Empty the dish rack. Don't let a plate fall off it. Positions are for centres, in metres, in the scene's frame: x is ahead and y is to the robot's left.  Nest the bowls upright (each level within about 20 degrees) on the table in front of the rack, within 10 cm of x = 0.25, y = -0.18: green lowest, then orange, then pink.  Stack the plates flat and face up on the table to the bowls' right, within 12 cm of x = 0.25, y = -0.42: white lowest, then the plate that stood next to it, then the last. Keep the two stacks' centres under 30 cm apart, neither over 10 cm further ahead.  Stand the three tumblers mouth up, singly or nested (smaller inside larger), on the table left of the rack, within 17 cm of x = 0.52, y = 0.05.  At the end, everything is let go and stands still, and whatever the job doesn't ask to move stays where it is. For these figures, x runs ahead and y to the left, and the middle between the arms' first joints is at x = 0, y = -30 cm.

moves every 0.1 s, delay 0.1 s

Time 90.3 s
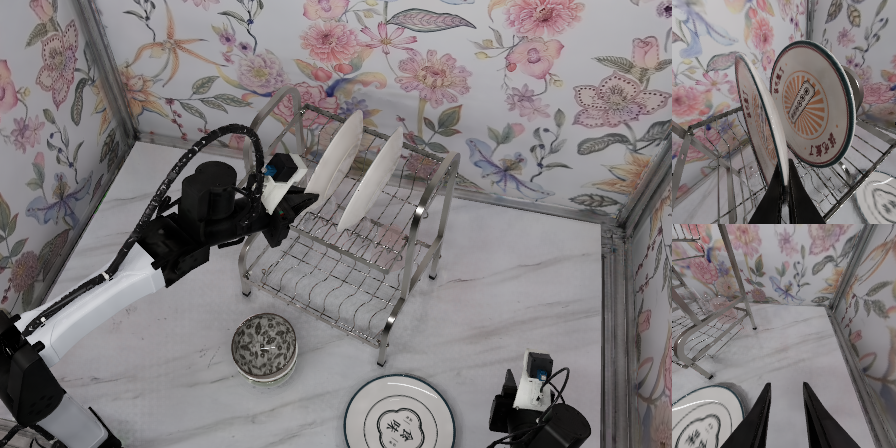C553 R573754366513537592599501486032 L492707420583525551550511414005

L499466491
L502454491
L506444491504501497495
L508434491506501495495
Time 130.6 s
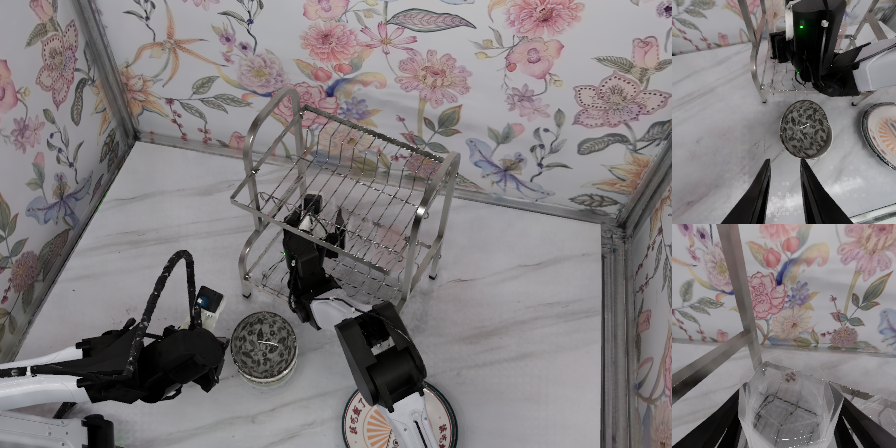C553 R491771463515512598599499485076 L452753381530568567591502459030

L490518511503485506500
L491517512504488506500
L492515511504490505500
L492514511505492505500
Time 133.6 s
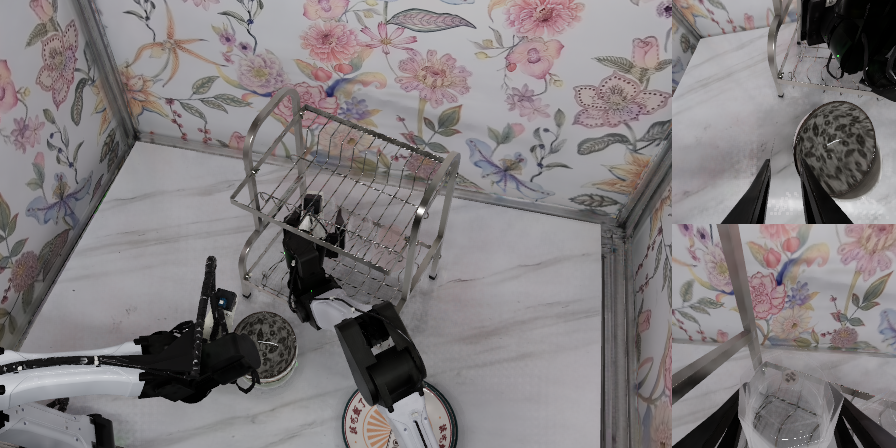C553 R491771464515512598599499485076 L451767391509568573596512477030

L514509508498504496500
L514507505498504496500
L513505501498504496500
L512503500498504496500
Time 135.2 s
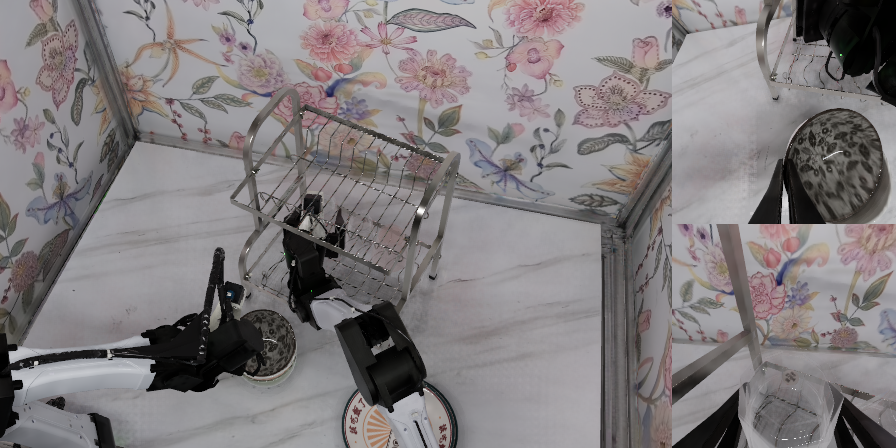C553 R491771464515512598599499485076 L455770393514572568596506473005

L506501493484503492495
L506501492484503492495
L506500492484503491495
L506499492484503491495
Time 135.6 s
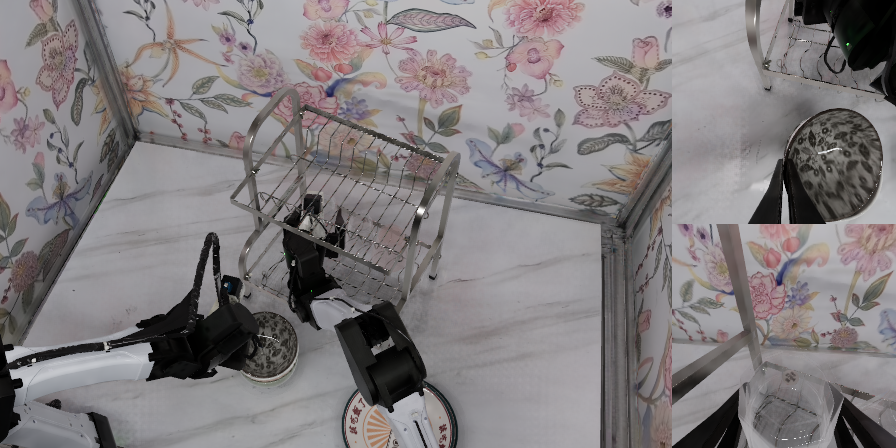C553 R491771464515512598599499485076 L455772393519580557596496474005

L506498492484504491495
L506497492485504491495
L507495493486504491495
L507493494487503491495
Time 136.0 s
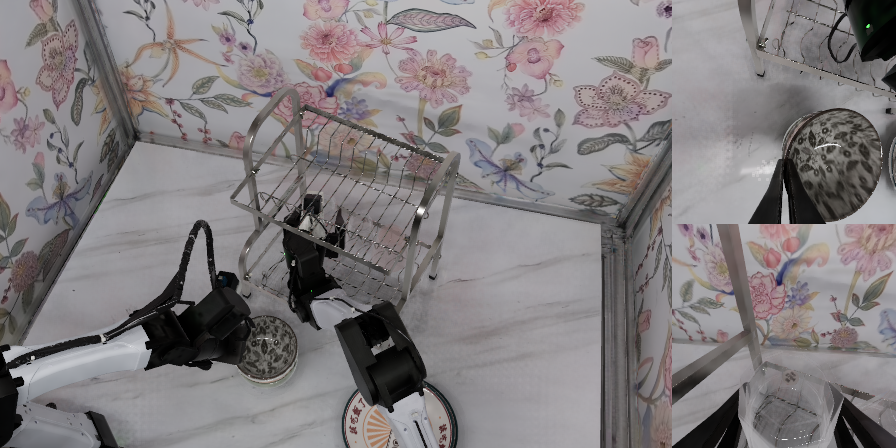C553 R491771464515512598599499485076 L454775392525586544596485475005

L506492498490502492495
L505490501492501493495
L504488504495500494495
L505487504498500495495
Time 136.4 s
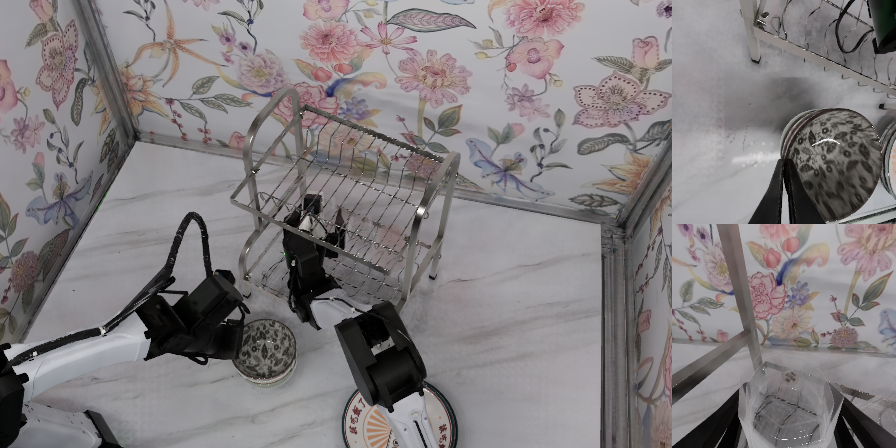C553 R491771464515512598599499485076 L454776392529589534595477478005

L505486503500501496495
L505486503501501497495
L505486503502501498495
L504485504503500498495
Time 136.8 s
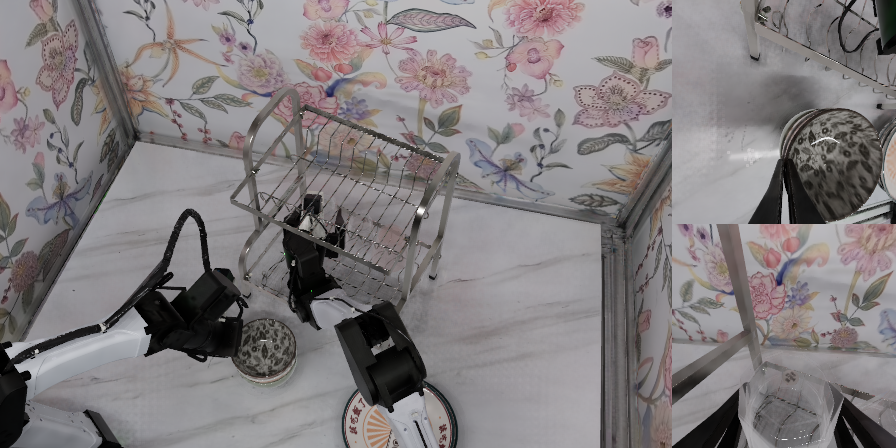C553 R491771464515512598599499485076 L454776392530590532595476479005

L504485504503500498495
L504487503503500498495
L504490502
L503493502
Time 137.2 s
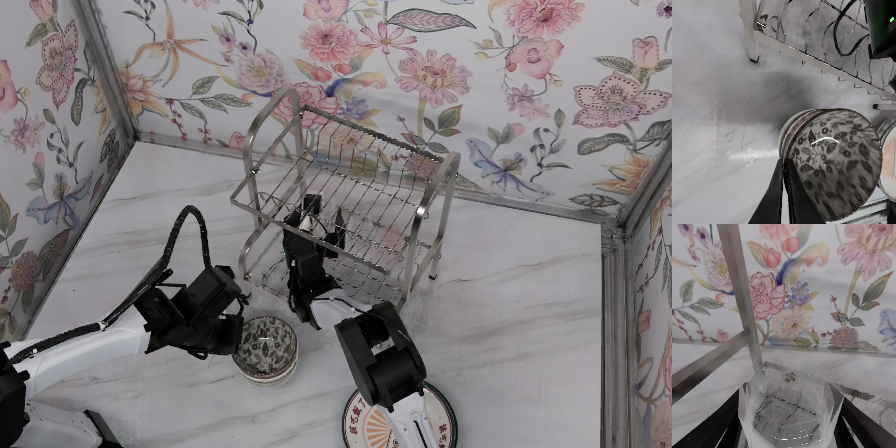C553 R491771464515512598599499485076 L455774392530590532595476479005

L502494503
L502494503
L502495502
L502496502
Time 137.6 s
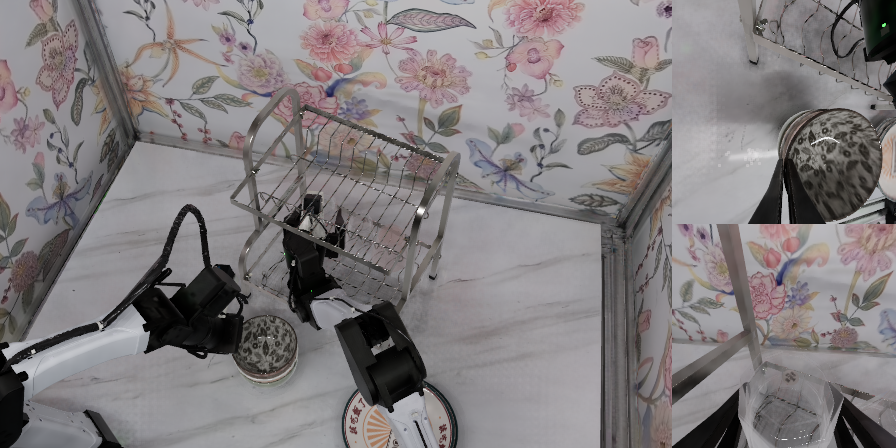C553 R491771464515512598599499485076 L455773392531589533594475478005

L501498502
L501499502
L501499502
L502499501
L502499501
hold
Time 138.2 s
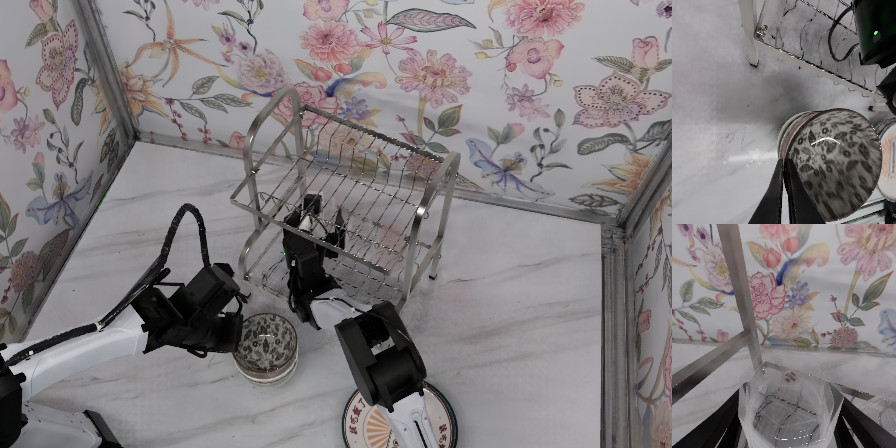C553 R491771464515512598599499485076 L455773393531589534594475478005

hold
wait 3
L500502500
L499504500
L499507500
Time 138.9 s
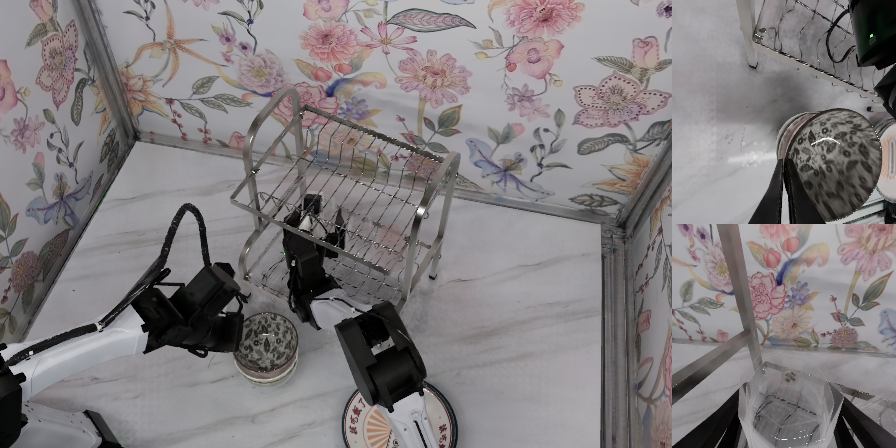C553 R491771464515512598599499485076 L455772393532588535594474478005

L498511499
L496514499
L494518497
L493519496497500502495
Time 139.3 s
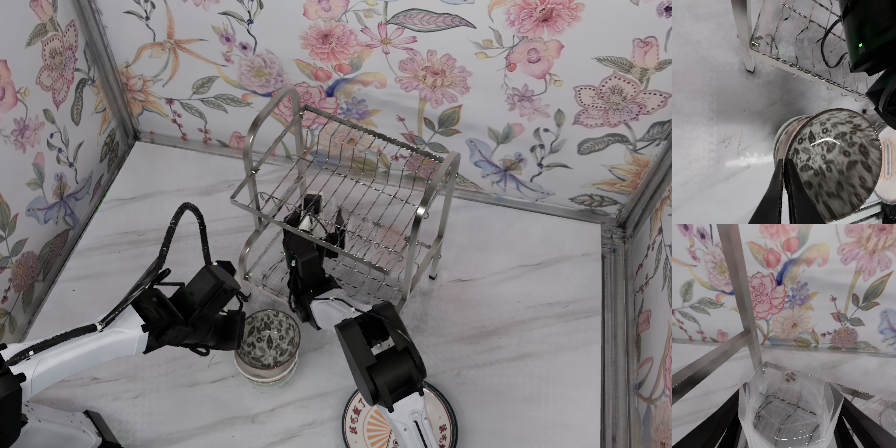C553 R491771464515512598599499485076 L456772394534587536594473478005

L493518496497500503495
L494515496497500502514
L494515496497500502512
L494515495497501503510
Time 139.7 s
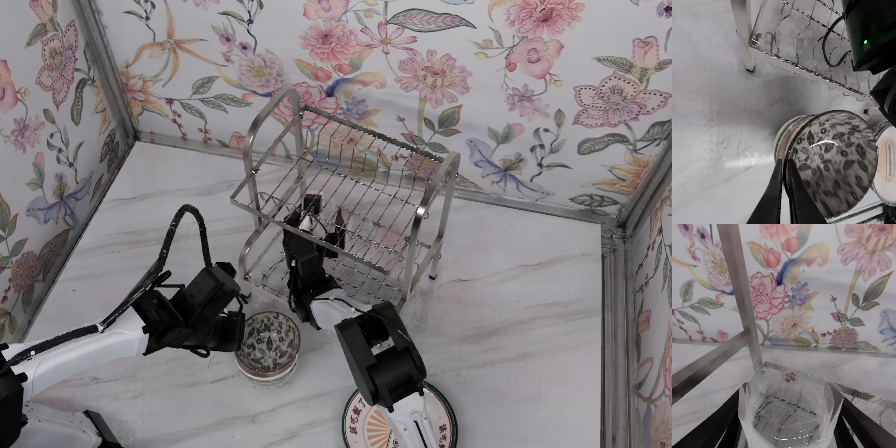C553 R491771464515512598599499485076 L457772394535586537593472477017

L492517493496501504500
L492516492496501504500
L493514493496501504500
L494505495497501503500
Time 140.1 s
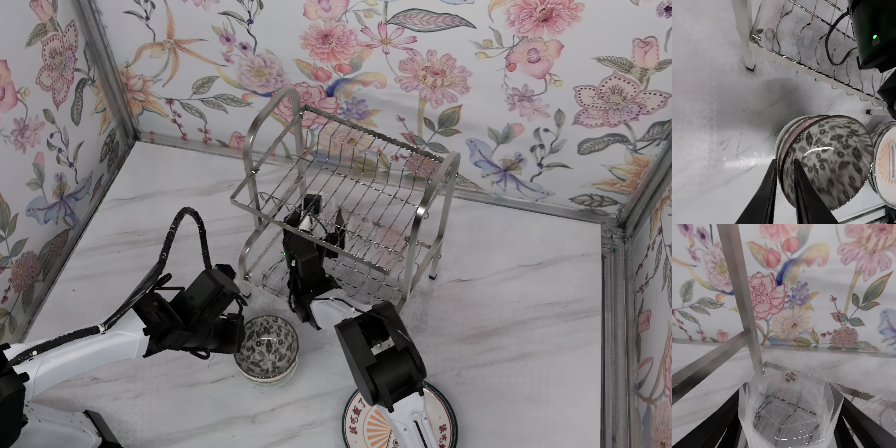C553 R491771464515512598599499485076 L456775393534587536594473478017

L495497496
L494486495
L493476494
L495464494
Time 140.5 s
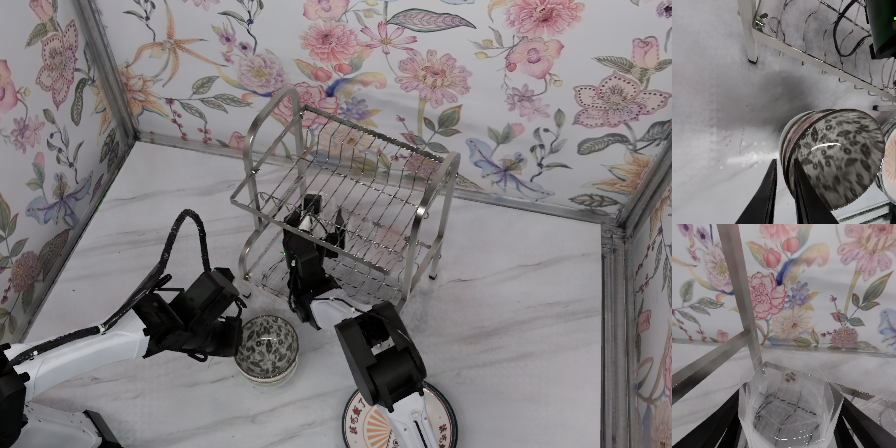C553 R491771464515512598599499485076 L454775392532589533594475478017

L495458495
L495470495
L494484494
L495494495
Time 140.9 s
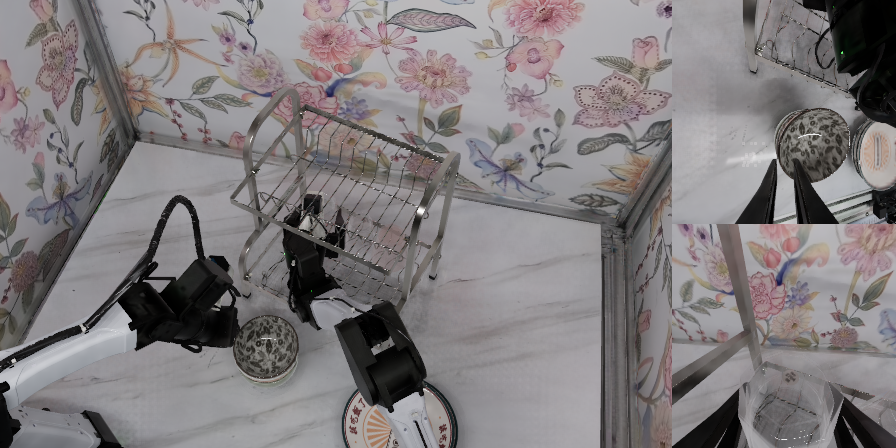C553 R491771464515512598599499485076 L454766392534588535594473478017

L496495496
L498494498
L499493499
L500493500
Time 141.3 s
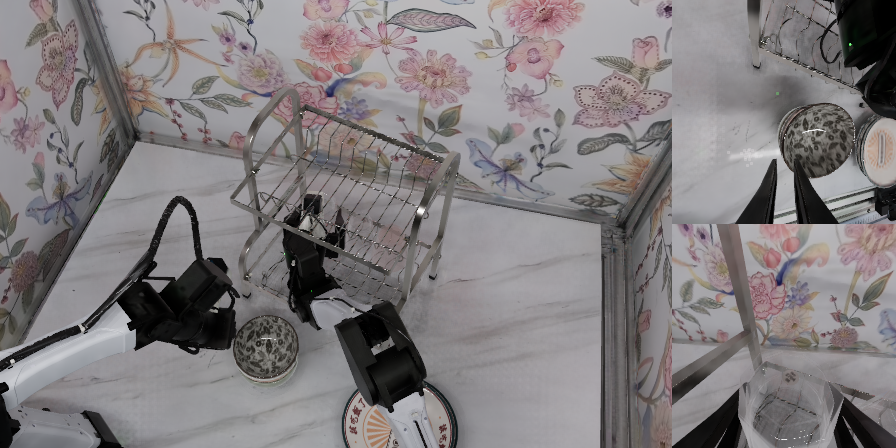C553 R491771464515512598599499485076 L453766391532589533594475478017

L501493500
L500496500
hold
hold
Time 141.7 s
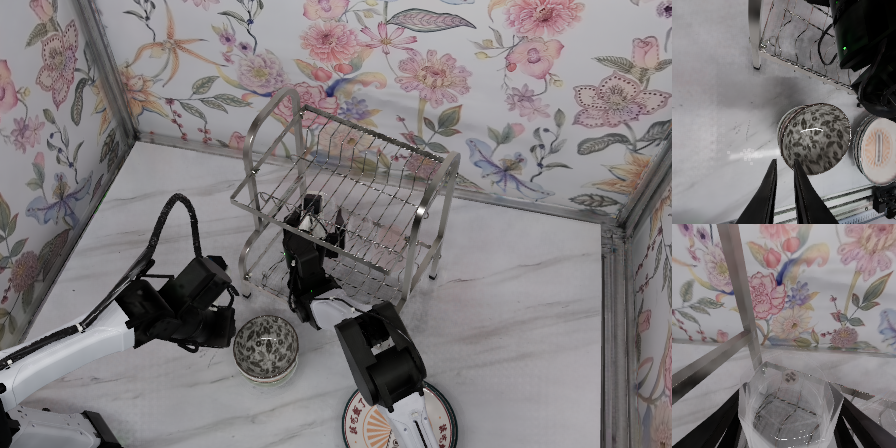C553 R491771464515512598599499485076 L453764391532589533594474478017

hold
hold
R500497498 L499493501503502498500
R500493496 L497485501505503496500
R498491484499500500500 L495474501510507492507
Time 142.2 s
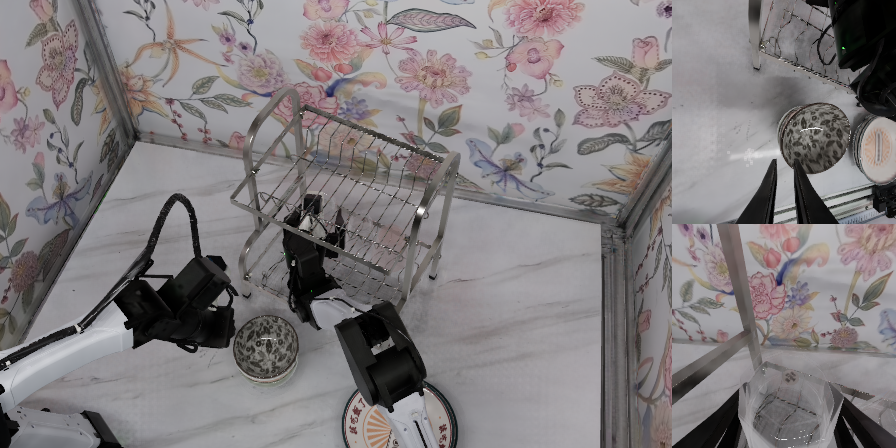C553 R491771464515512598599499485076 L453763391534587535593474476017

R497488472498500500500 L494468501513510490507
R495486460496500501500 L496472500514513489507
R492484453495500502500 L500481499514514490500
R492482461497500502500 L504494499510513493500
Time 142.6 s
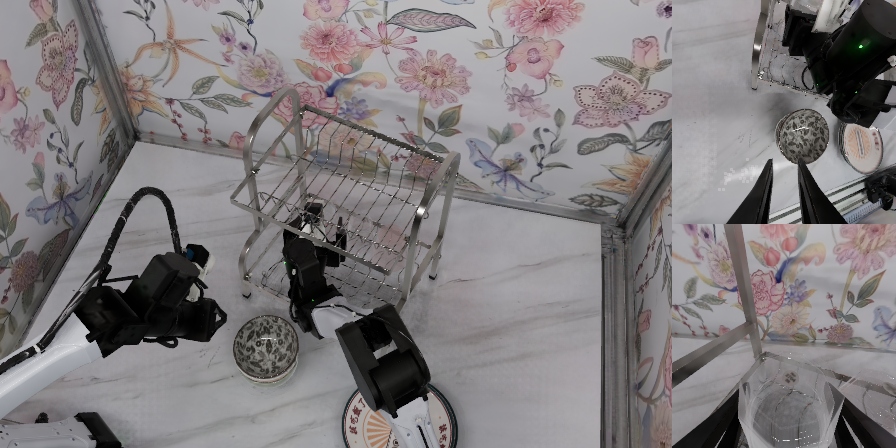C553 R491771454514516598599499486076 L450750391547576545587467464026

R493477461498499503500 L507500500509512494500
R494473461499499504500 L510500502510512492500
R496471460499498505500 L510499502510512491500
R493465459501497507500 L510496502511512490507
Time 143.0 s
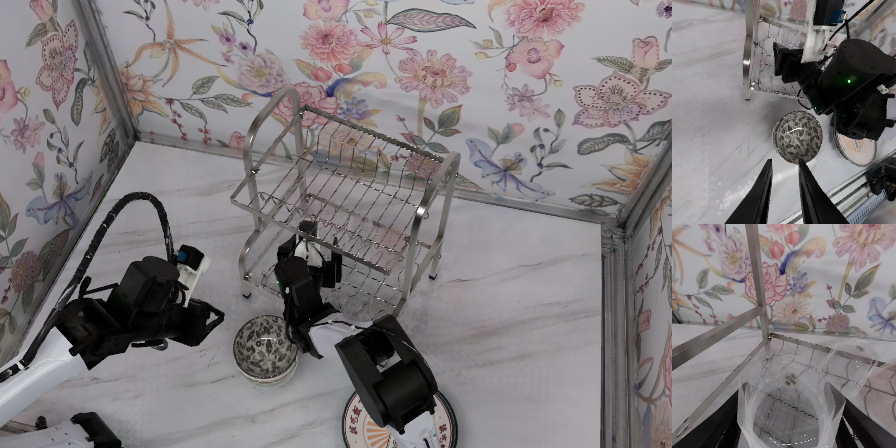C553 R489771442512522597599498488076 L449749391555569546581466453026

R493460459502497509500 L511494502512512490507
R494455459504496510500 L512494501513512489500
R493449459506495513500 L512494501513513489500
R493444460509495515500 L512492502513513489500
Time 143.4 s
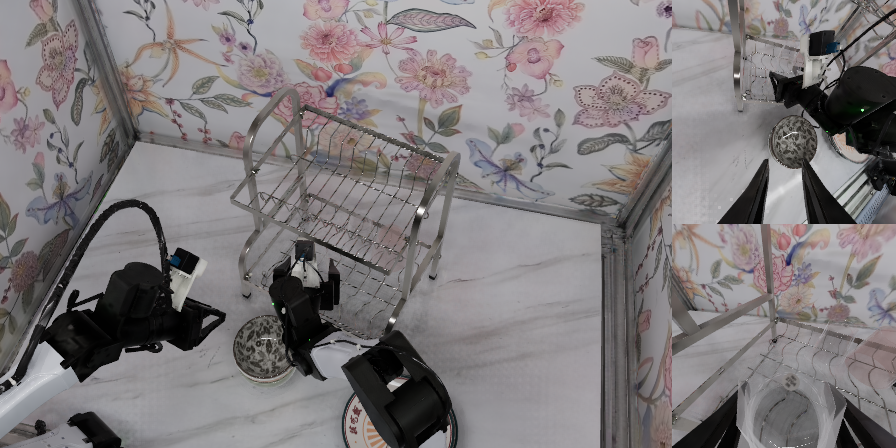C553 R487769428506528596600499494076 L450748390565559547574465442033

R492442461510494516500 L512491502514513489500
R493443461510492517500 L513490501514514488507
R491445458510490519500 L512490500515514488507
R489447461510489519500 L512489500514514488500
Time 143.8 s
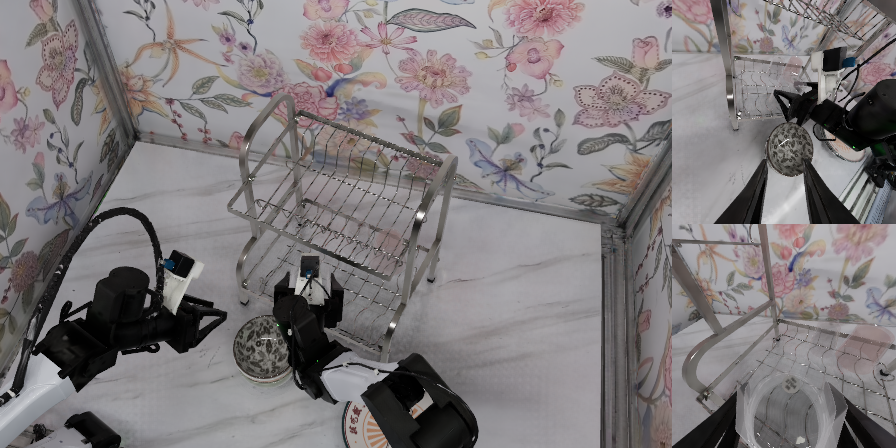C553 R486762415498527596600507500076 L451746391574548547565466432039

R495448463510489521500 L513488498515514488500
R500449463510488522500 L514488498516515487500
R500452466510489522500 L513489497514514489500
R496449465510487523500 L515490497514513489500
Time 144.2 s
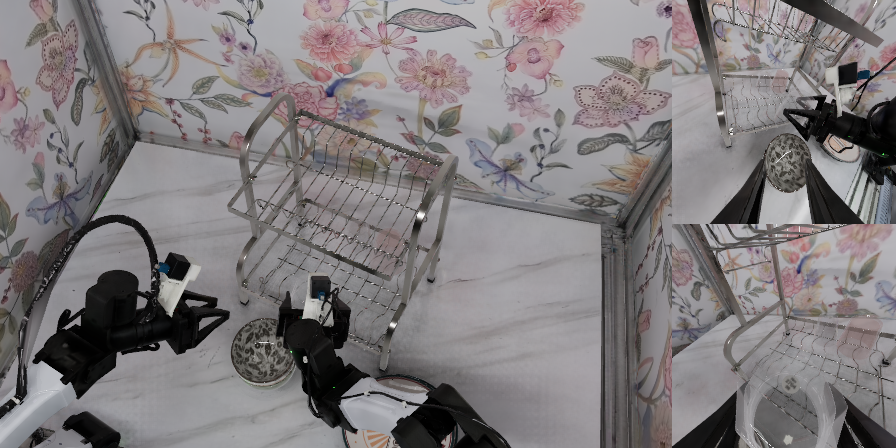C553 R489758403487526596598518509076 L453744391583535544555469422039

R493449467510487524500 L516490496514512489500
R497452468510488523500 L516494496513511490500
R498455477510491519500 L513495496510509492500
R496461487504497532500 L516495496511509492500
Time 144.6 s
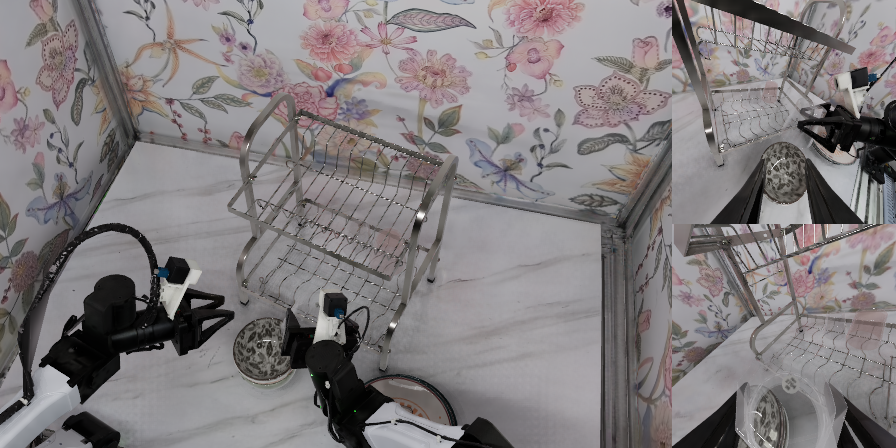C553 R489753394473523594593530519076 L456742391588525540546473416039

R495464495499501542500 L519496494511510492500
R496466497497504548500 L520500493510510492500
R497466497500503538500 L514499496508507494500
R498466498500503536500 L512497496508506494500
